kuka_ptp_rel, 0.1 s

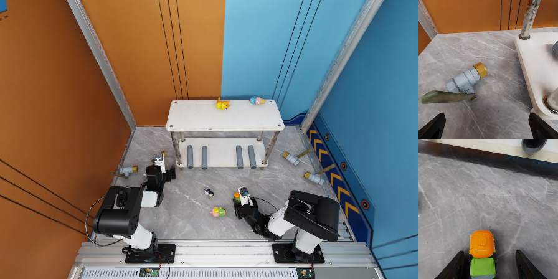R joints 62 98 12 47 37 24, 232 -92 14, 83 26 -50, 32 -95 4, 61. L joints -3 90 21 44 -7 2, 385 304 79, 91 7 -42, 4 -100 -9, 96. Camera -124 53 893, 65 1 -76, 0 -100 -1

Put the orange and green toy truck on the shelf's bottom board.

R: PTP_REL {A1 0.02, A2 0.06, A3 0.03, A4 -0.04, A5 0.03, A6 0.07}
R: GRIP(60.4)
L: PTP_REL {A1 -1.24, A2 -1.83, A3 -0.38, A4 -2.06, A5 -1.44, A6 -1.25}
L: GRIP(72.2)
